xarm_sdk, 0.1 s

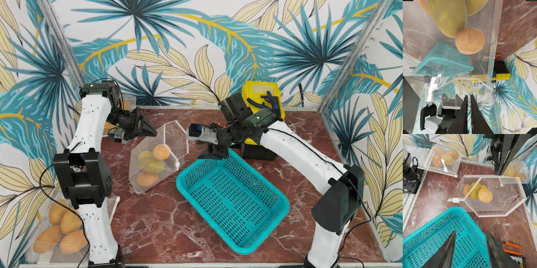R 325 50 246, 8 70 -71, 99 4 15, 47. L 400 210 236, 7 -73 -68, 100 4 6, 4. Camera -118 68 875, 63 -3 -78, -1 -100 3
right.set_servo_cartesian([325.2, 49.5, 246.4, 167.8, -43.4, 100.9])
right.set_gripper_position(428)
left.set_servo_cartesian([400.0, 209.9, 236.2, 175.3, 46.6, 88.9])
left.set_gripper_position(32)

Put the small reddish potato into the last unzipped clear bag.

right.set_servo_cartesian([248.3, 24.7, 212.6, 182.9, -30.6, 69.7])
right.set_gripper_position(377)
left.set_servo_cartesian([405.7, 214.9, 233.4, 173.8, 45.7, 88.0])
left.set_gripper_position(0)
